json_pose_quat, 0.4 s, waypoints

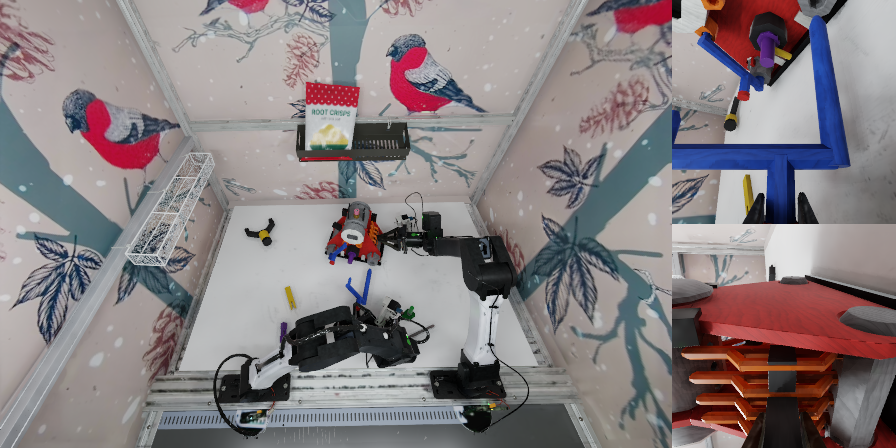R 465 -113 102, 25 94 -24, -6 -23 -97, 18. L 210 -5 74, 89 32 -31, -12 -48 -87, 17. Camera -124 54 897, 64 1 -77, -1 -100 -2
{"right": {"position": [0.465, -0.113, 0.102], "rotation": [0.611, -0.781, 0.099, -0.081], "gripper": 0.018}, "left": {"position": [0.210, -0.005, 0.074], "rotation": [0.399, -0.746, 0.314, -0.431], "gripper": 0.017}}

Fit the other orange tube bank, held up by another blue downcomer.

{"right": {"position": [0.465, -0.107, 0.105], "rotation": [0.562, -0.816, 0.114, -0.074], "gripper": 0.004}, "left": {"rotation": [0.398, -0.746, 0.314, -0.432], "gripper": 0.002}}
